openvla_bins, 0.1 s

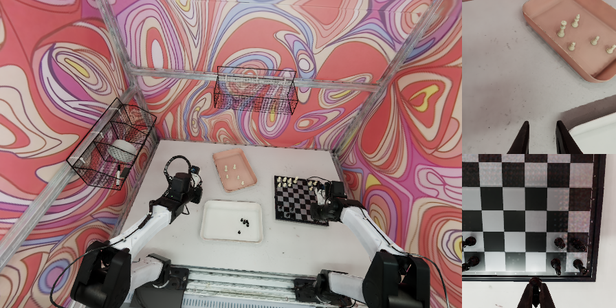R 378 267 836, 1 38 93, 99 11 -6, 8. L -152 153 852, 23 -10 97, 95 25 -19, 22. Camera 882, 3 -65 -76

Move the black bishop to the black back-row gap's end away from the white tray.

128 129 130 127 128 128 12 128 128 128 128 128 128 64
